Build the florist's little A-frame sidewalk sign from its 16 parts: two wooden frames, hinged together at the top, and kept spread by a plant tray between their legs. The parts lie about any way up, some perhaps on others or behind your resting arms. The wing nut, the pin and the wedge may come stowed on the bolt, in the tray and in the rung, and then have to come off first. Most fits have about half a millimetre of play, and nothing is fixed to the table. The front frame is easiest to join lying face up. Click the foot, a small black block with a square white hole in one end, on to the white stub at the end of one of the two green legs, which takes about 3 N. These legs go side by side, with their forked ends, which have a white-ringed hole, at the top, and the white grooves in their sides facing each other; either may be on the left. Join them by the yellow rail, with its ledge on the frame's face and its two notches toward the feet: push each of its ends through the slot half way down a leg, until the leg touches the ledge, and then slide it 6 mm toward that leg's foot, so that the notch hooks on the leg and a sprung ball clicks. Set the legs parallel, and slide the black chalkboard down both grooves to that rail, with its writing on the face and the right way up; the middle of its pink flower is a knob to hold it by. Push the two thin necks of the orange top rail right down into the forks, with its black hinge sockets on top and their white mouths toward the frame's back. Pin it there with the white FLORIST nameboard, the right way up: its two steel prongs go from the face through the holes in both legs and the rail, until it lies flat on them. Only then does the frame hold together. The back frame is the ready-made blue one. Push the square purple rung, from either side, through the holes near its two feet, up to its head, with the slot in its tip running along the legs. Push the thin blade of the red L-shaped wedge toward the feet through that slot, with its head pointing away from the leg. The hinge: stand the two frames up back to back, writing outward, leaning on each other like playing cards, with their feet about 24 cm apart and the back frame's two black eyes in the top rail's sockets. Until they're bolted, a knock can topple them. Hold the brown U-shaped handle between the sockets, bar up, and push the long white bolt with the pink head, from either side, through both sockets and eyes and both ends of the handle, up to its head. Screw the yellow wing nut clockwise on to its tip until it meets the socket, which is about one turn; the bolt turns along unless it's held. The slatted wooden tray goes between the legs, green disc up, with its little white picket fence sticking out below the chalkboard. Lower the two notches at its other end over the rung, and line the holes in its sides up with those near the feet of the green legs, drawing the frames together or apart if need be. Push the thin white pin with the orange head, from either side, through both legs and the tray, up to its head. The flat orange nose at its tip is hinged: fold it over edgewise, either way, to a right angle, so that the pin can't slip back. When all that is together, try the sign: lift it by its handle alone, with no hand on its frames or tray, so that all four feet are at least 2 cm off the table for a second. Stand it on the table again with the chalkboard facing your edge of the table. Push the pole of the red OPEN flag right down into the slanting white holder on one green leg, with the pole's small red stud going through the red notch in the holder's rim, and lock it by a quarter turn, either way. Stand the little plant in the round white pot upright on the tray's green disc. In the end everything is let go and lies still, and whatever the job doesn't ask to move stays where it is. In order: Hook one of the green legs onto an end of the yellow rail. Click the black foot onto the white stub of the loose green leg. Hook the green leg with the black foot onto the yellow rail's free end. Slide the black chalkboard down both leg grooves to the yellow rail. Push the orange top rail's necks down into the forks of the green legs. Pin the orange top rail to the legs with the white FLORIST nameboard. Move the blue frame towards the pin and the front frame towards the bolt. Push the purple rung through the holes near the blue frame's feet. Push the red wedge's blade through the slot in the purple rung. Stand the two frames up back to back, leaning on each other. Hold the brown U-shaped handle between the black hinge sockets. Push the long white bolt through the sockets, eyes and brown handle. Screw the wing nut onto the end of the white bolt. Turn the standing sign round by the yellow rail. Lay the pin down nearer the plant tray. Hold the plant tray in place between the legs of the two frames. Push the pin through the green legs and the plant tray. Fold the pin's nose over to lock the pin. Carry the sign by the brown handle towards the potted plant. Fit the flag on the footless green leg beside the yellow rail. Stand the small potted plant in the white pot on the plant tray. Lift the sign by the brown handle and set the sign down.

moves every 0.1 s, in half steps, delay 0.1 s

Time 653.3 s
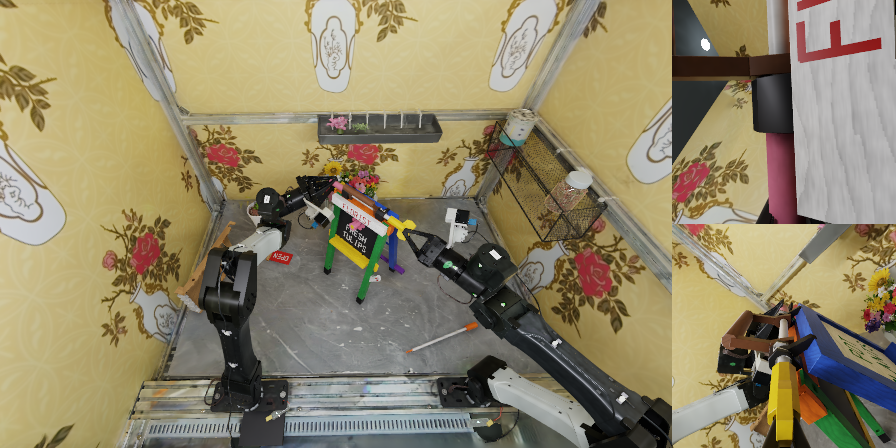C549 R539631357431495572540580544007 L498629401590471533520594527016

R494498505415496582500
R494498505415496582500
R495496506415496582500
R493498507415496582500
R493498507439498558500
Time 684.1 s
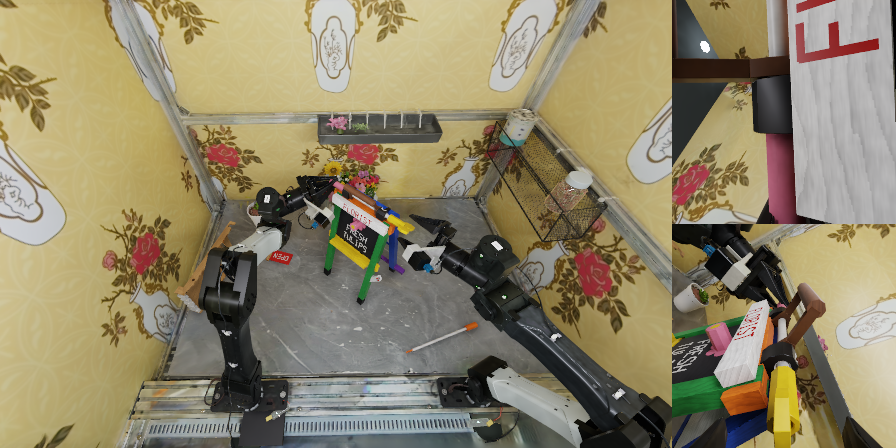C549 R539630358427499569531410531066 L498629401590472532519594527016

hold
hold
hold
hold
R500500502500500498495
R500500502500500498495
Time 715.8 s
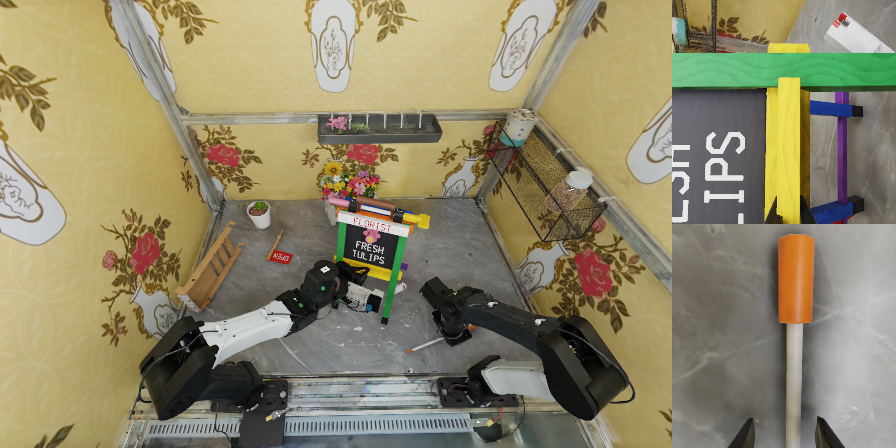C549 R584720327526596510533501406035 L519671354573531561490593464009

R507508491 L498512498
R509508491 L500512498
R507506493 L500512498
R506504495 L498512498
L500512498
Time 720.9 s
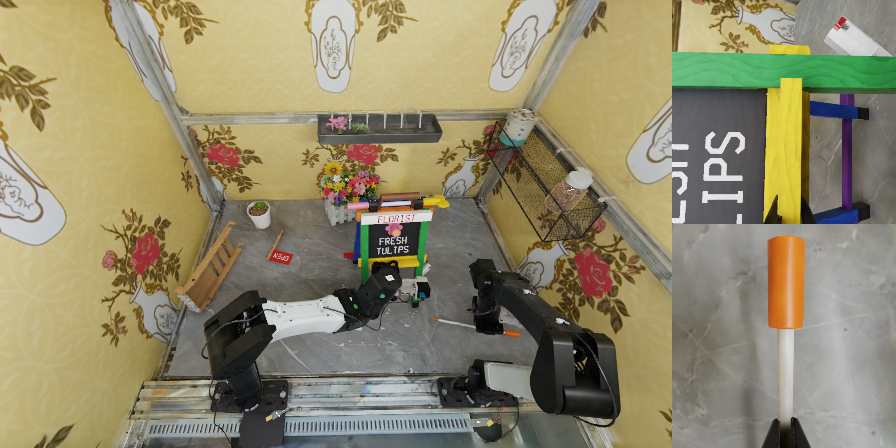C549 R607711326529596493479499402007 L540671359545532583506592462010

L516524519498488502490
L515524515498490502490
L517524515498490502490
L519524516498490502490
L518524519498490500490
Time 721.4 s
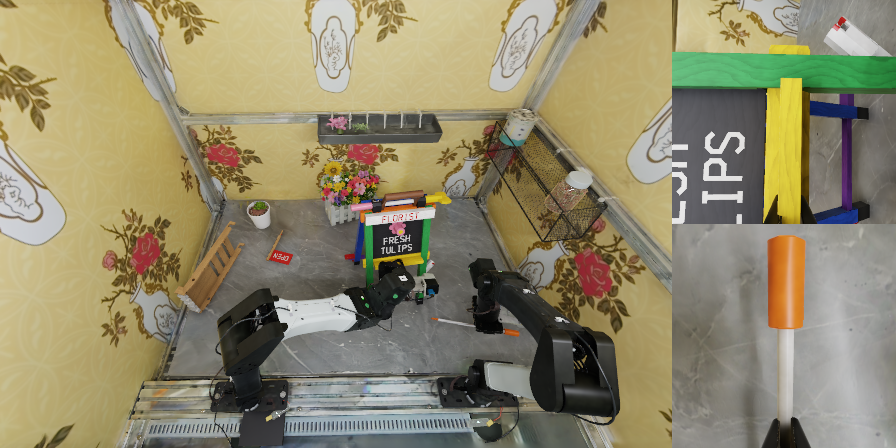C549 R608711327529596494480500402007 L542671360540532586508592462010

L513524515498494500490
L509524513
L507524511
L507524511
L505524512
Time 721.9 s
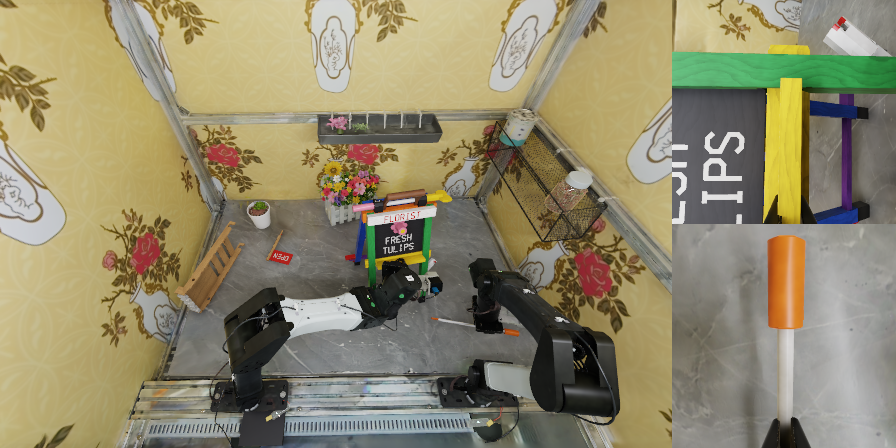C549 R608711327529596494480500402007 L544671361536532587510592462010

L505524514
L505524514
L505524514
L505524514
L505524514
L505522514
L505524514
L505522514
L507524511
L507526507502500502490
L506530503
L508532501506500501490
L508534499508500503490
L508534501510500503490
L506532503508500503490
L506530505508500503490
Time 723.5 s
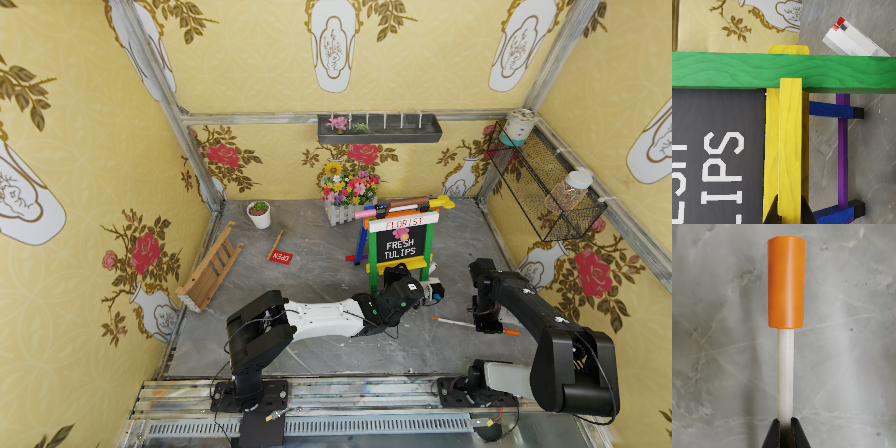C549 R608711327529596494480500402007 L545672358536530589509593465010

L505528508510500501490
L505530506510500503490
L505528508510500503490
L505524510510500501490
L503522514508500501490
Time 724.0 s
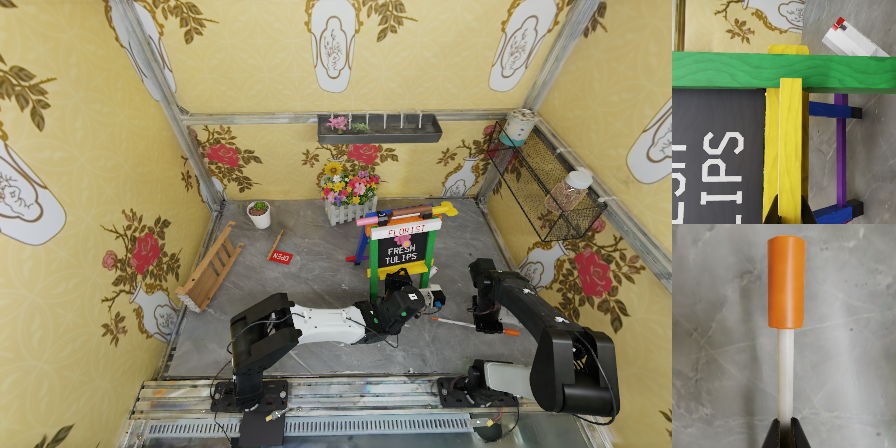C549 R608711327529596494480500402007 L545674355535526590508595469010

L503520514
L503520514
L503520514
L503520514
L503520514
L503520514
L503520514
L503520514
L503520514
L503520514
L503520514
L503520514
L503514510502500502490
L503508506
L501508506
L501508506
L501508506
L501508506
L501508506
L501508506
L503508506
L501508506
L501508508
L501508508
L503508506
L503508506
L503508506
L500504504500500500490
L502498500
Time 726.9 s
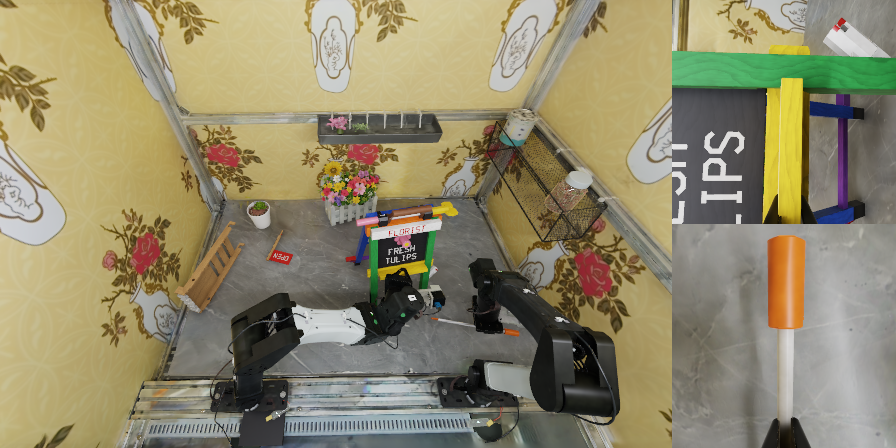C549 R608711327529596494480500402007 L545674355535525590509595470010

hold
hold
L501498506502500500532
L501498508504500500532
L499494510506500501524
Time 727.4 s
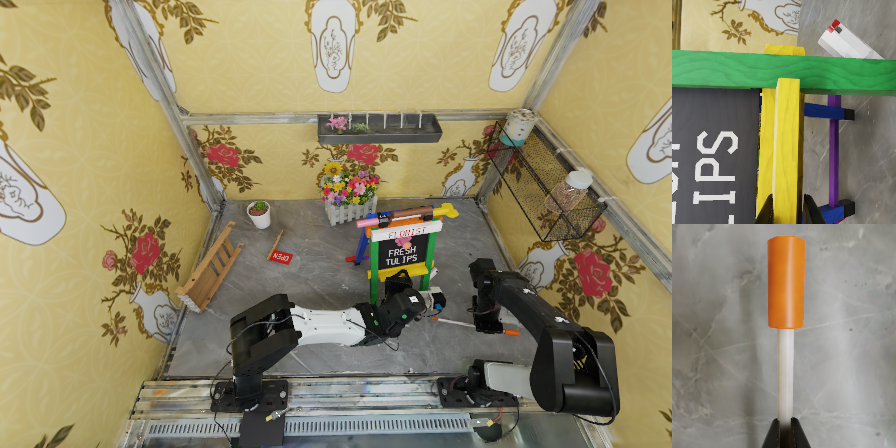C549 R608711327529596494480500402007 L546677353536530588509593465030

L498472518516496501500
L498472518516498503500
L497472516516498503500
L495470508514498503500
L492468499512498501500
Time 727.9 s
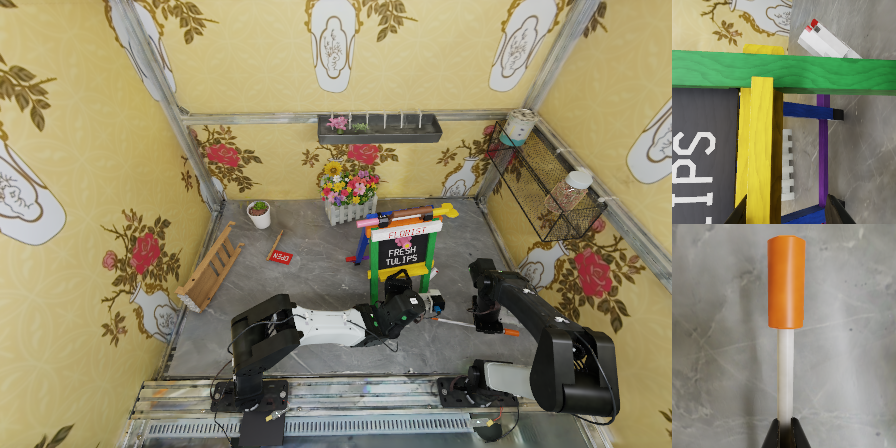C549 R608711327529596494480500402007 L546678353537530588508593464042

L488466483510498499500
L483462471510498499500
L478460460508496499500
L476458456508496499500
L482456453508498499500
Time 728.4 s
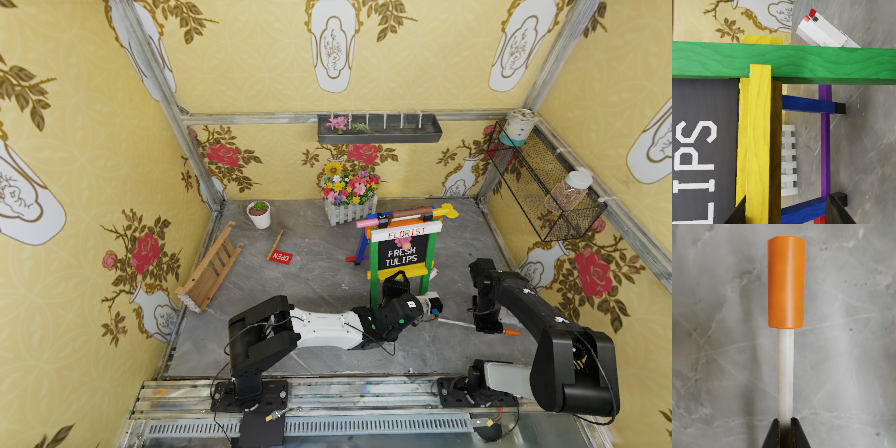C549 R608711327529596494480500402007 L543678351535529589507594466042

L487458465508500497500
L491456469506502495500
L493456468506502495500
L495456466506502495500
L495454464505502494500
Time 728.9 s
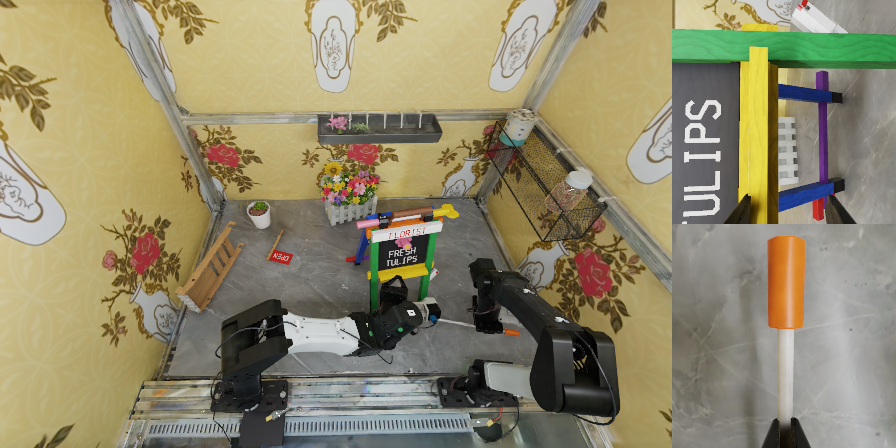C549 R608711327529596494480500402007 L541677347533530590506594467043

L495454466505502494500
L497454466505504492500
L500456472505504492500
L504440482509502485500
L511420493510500477500
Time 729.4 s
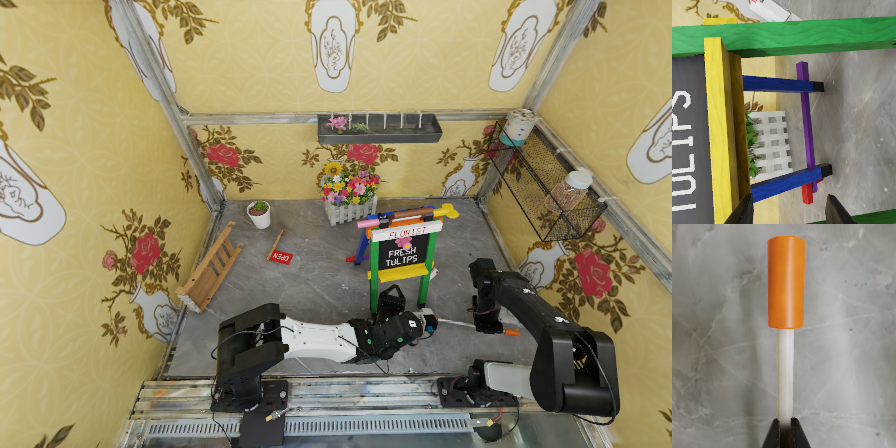C549 R608711327529596494480500402007 L538682342532534588498594465043

L514416495512500473500
L514414497512500473500
L516412497512500471500
L514416499512500473500
L514428499510500475500
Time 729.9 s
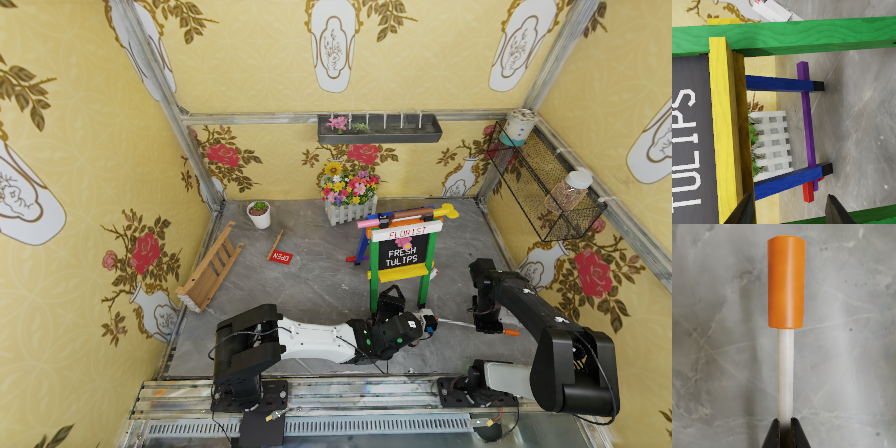C549 R608711327529596494480500402007 L538680342533533588499594465043

L512448501508498481500
L512470503505498490500
L508486501
L504496502
L502506500
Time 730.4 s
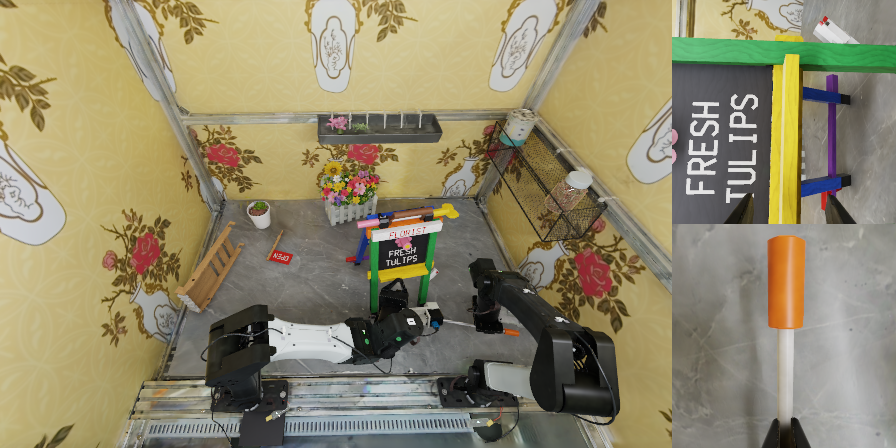C549 R608711327529596494480500402007 L540671342535526590509595469043

L502508500
L502508500
L500508500
L500508500
L500508500
L502508500
L502508500
L500508500
L500506500
L500504500
L500504500
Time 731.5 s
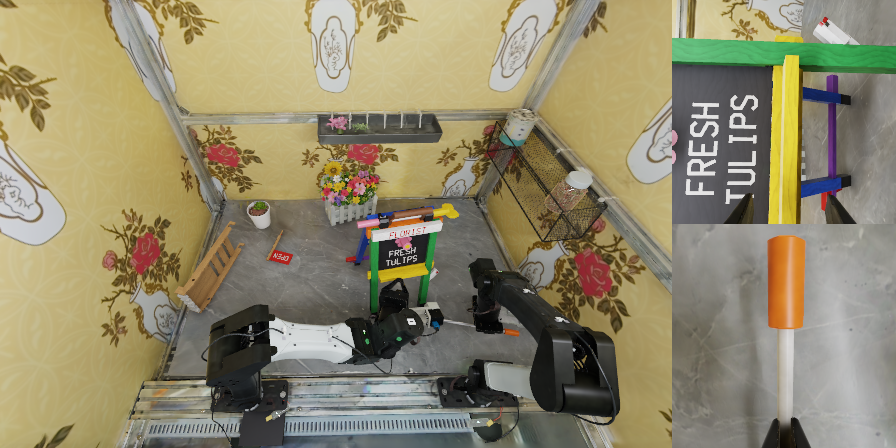C549 R608711327529596494480500402007 L540671342535526590508595470043

L470488479493510507500
L442472459487520513500
R463494491500480502493 L403462444479526516500
R428486482500458502493 L378458440473526518500
R389478472500436502493 L363486476464514521500
R376478457498430502493 L356524510456504528500
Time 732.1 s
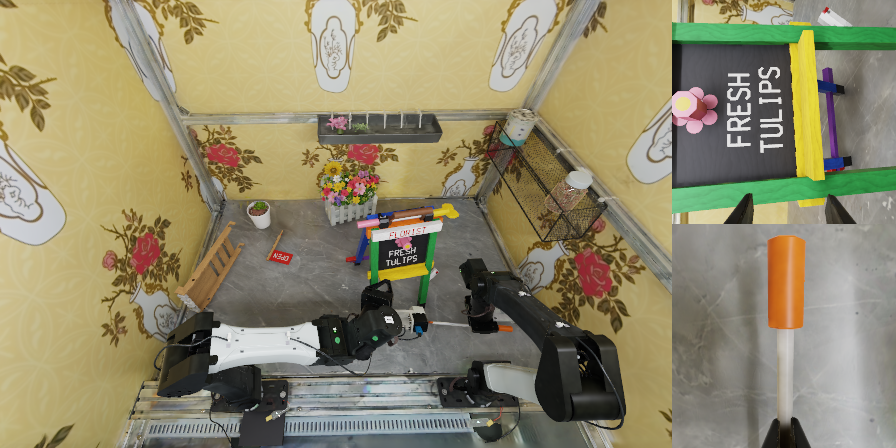C549 R600709328529596500496502400007 L527660335544533583502592462043

R373482445492430503493 L340552548446486531500
R375482443492432501493 L331554561440474525500
R385480450494438503493 L327538545435466512500
R392478455496444502493 L326524525434462500500
R391482449496440502493 L335512522437458491500
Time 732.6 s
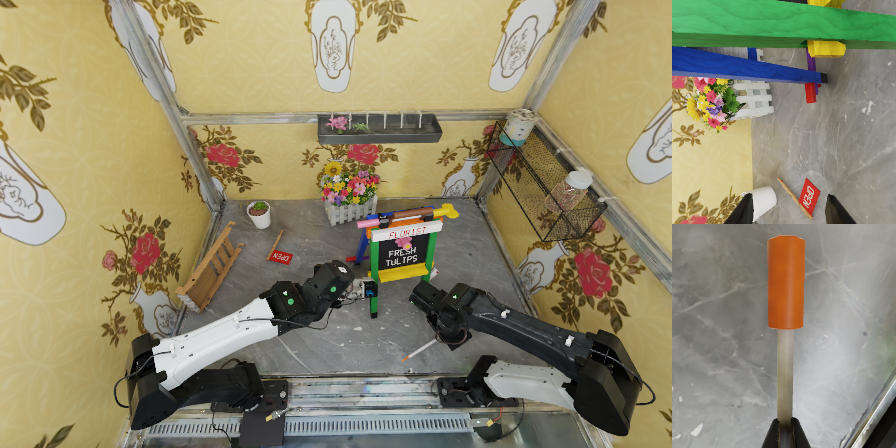C549 R573704320524596516551501414007 L495663349524562575503577436043

R384482440496430500493 L346504527440454485500
R378482436496424500493 L362496550450450480500
R378484436496422500493 L376496569456448478500
R373488451496422500493 L388500570464452477500
R367490465496422500493 L393500564472454476500
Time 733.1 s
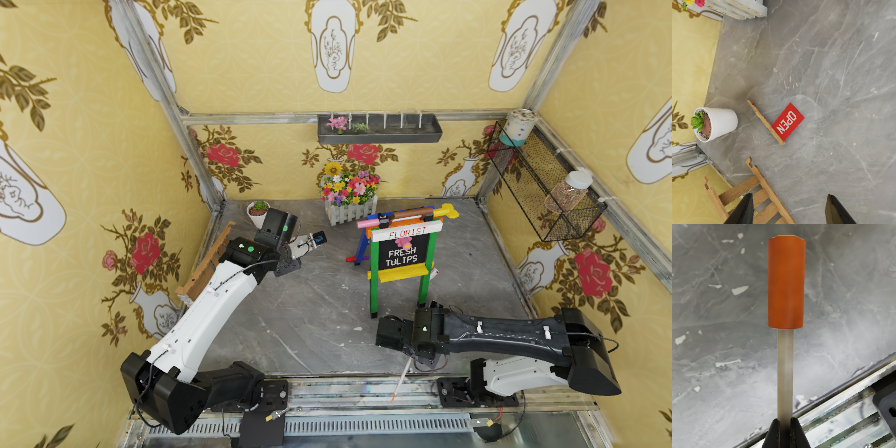C549 R549700310514596526587500451007 L462659364503580561539555426043

R352494489498424502493 L382498552478454474500
R342498502498424504493 L366494552481452471500
R336500510498422504493 L351496545485450471500
R334500512500420504493 L347502537485450469500
R339502522500412504493 L363518520483456469504
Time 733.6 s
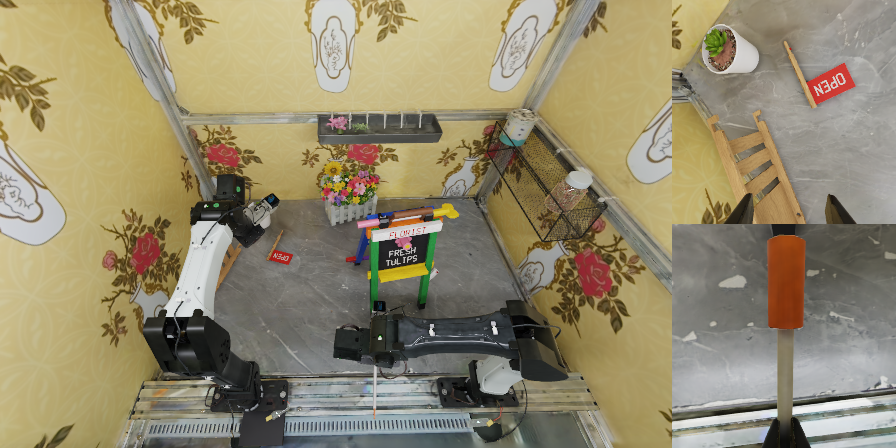C549 R520700309503596528600499494007 L432658380493586551571540442043

R344506530500408504493 L374530511483462469500
R354514547500400504493 L403556496477470470500
R357518563500394504493 L421572489475474470500
R373522567500392504493 L434584482473476468500
R383522562500392504493 L438588477473478468500
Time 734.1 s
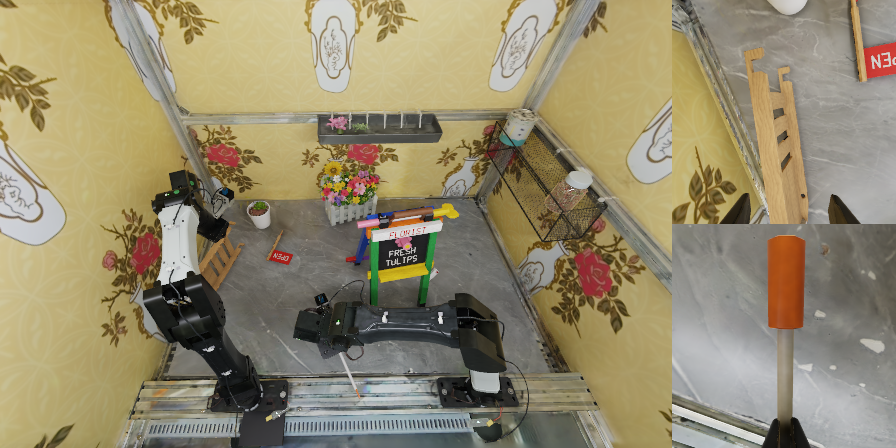C549 R493702318490596525588498547007 L405666384493592539589523461046

R399526557499382506493 L444580475475478468500
R405530558499374506493 L448574474477478470500
R415534562499366508493 L474546478486486477500
R421538563499360508493 L496520482493494485500
R430536554499364510493 L513500487497498488500
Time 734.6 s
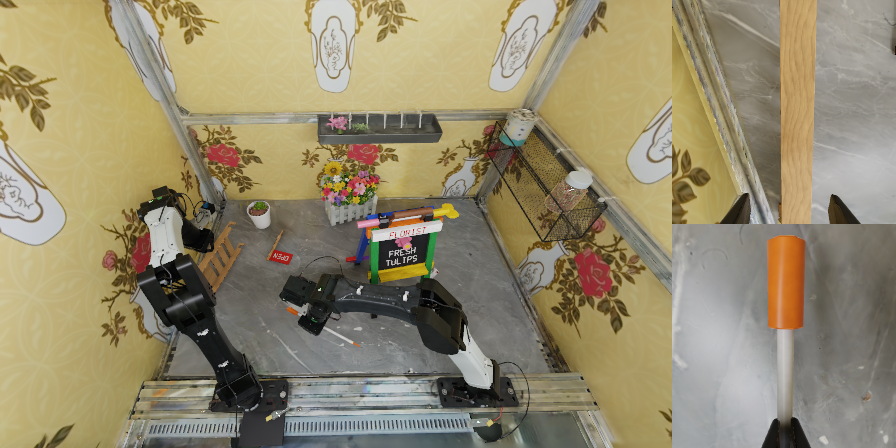C549 R478709333479597511541498591007 L392681381501597526596506472046

R440532543499370508493 L515496489499500490500
R461522513497404506493 L515496489499500490500
R477512490495438506493 L513496489499500490500
R494506476492464505493 L511498489497500492500
R490502477492478505493 L507498489
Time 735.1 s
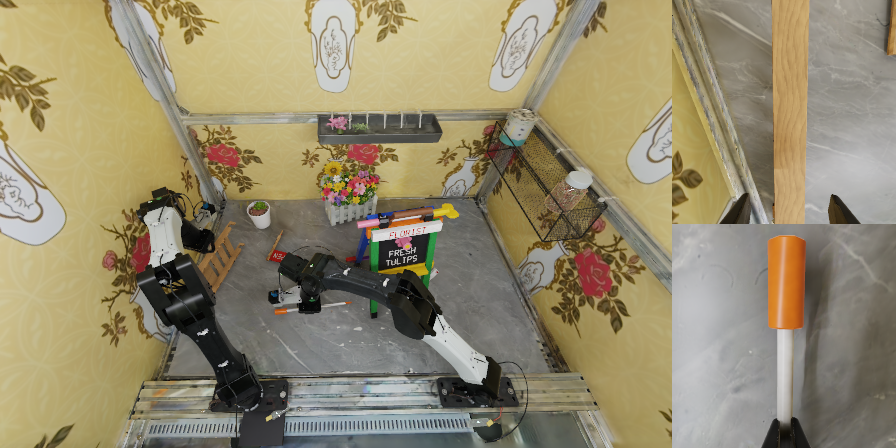C549 R471714344475597499487498599007 L394682381504597525596503472046

R486500481493486507493 L501496494
R484500483493490509493 L498496496
R485500487495494508493 L496496498
R487502491497498506493 L498496500
R490502495 L498496502
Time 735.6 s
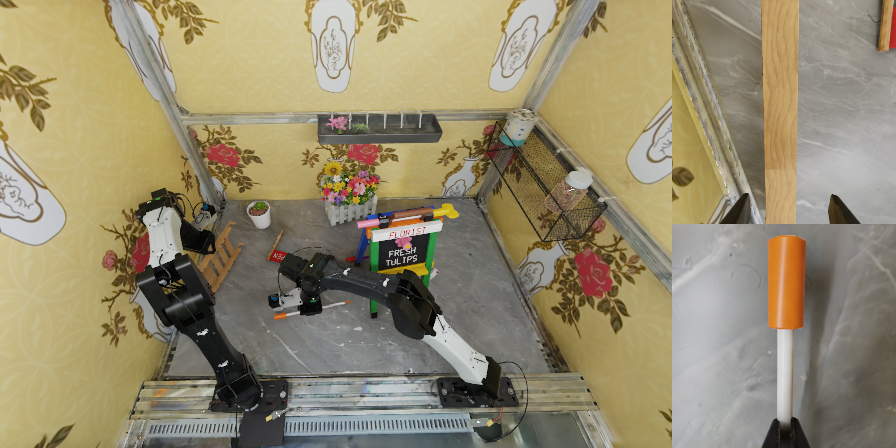C549 R470714342474596494478500598007 L394682379507597524596500473046

R496504496 L498496502
R498504498
R502506500
R504504500
R504504500
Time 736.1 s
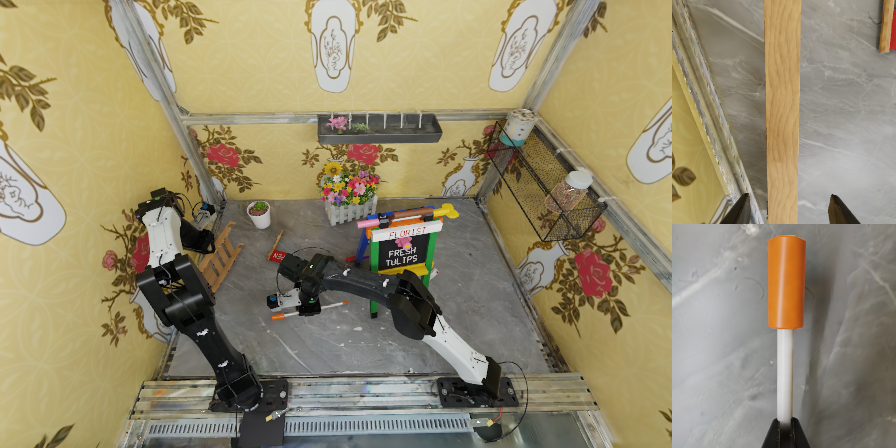C549 R469714341472596493478500597007 L394681380506597524596501473046

hold
hold
hold
hold
hold
hold
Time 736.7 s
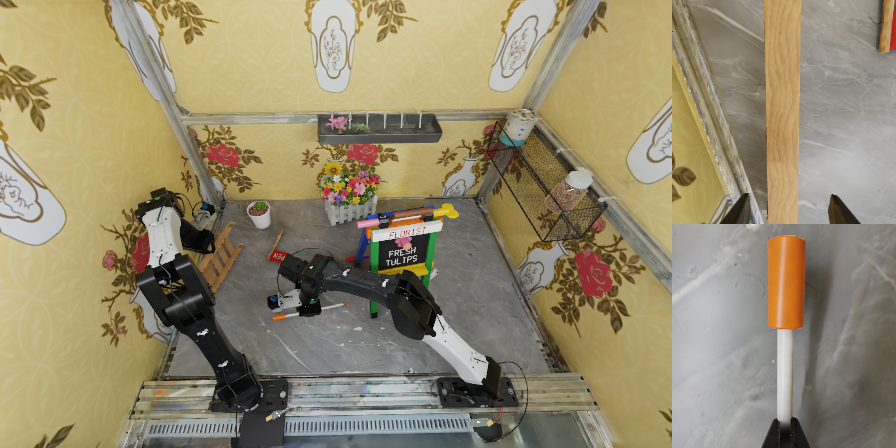C549 R469715341473596493478501598007 L394681380506597524596501473046

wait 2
R500508502 L498514504
R500518502 L497528508
R500516502 L497528508
R498516504 L499538508
R496512504 L499542510500500500500
R496516504 L499546510
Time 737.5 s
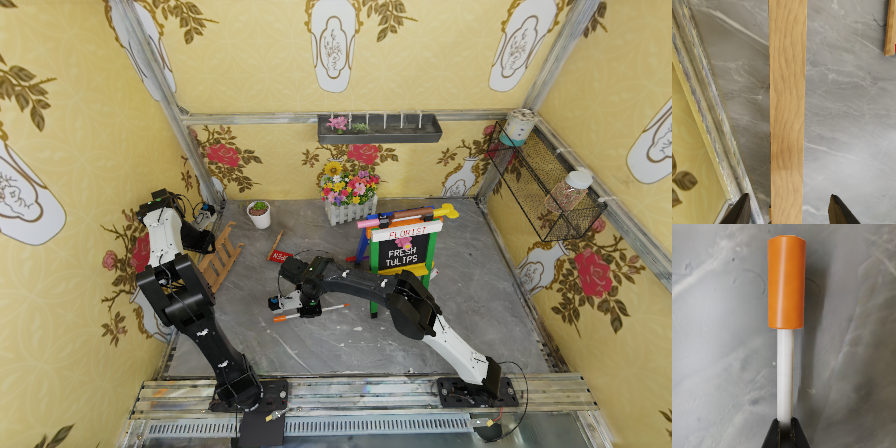C549 R470717341473596493478501598007 L394683381506597525596502473046

R500518504 L501542510
R500516504 L501534512
R500518504 L503534510
R500522504 L503538508
R500524504 L505542508
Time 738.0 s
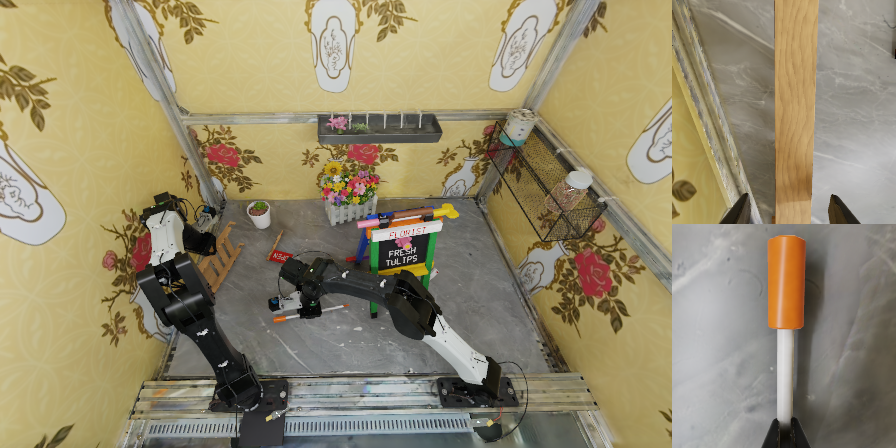C549 R469718341473596493478501598007 L393686382505596527596503473046

R500524504 L505540508
R500520504 L505536506
R500518504 L504534504
R502518504 L506534501
R502518502 L506532501
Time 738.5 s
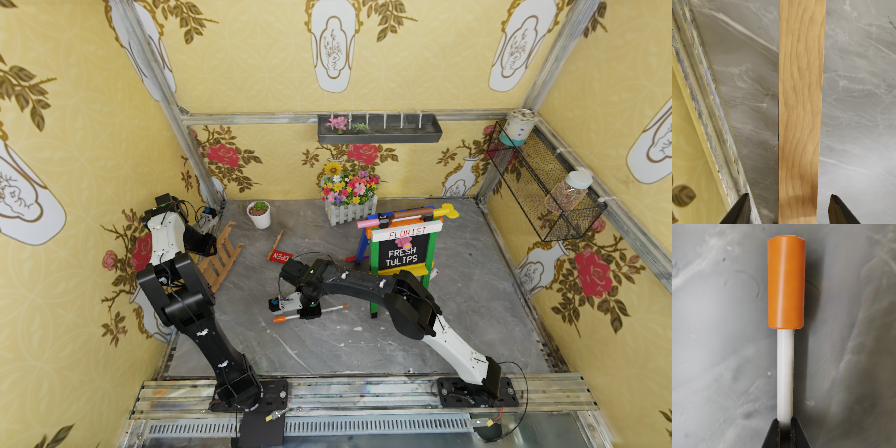C549 R469719341472596494478500598007 L393688382504596528596503473046

R504518502 L506532501494500499500
R504518502 L506528501
R504516502 L504520502
R502512502 L502510500
R502506502
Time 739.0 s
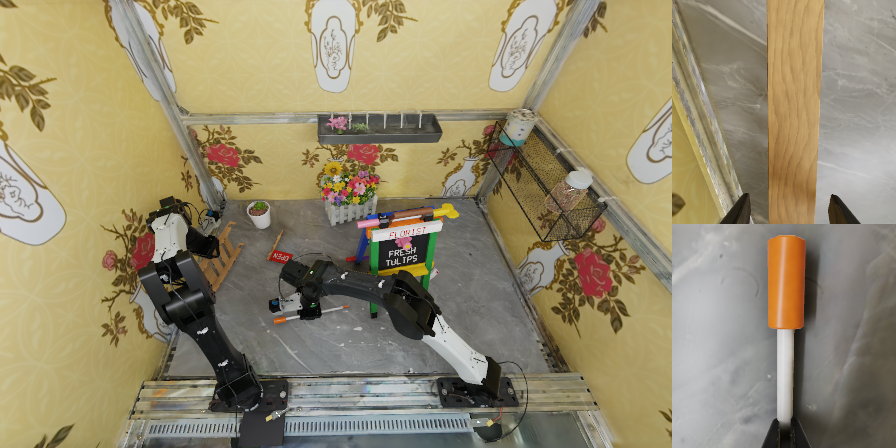C549 R469721341472596493478501598007 L394692382505597525596502473046

hold
hold
R500500502500500500522
R500500504500500500522
R500500502500500500517
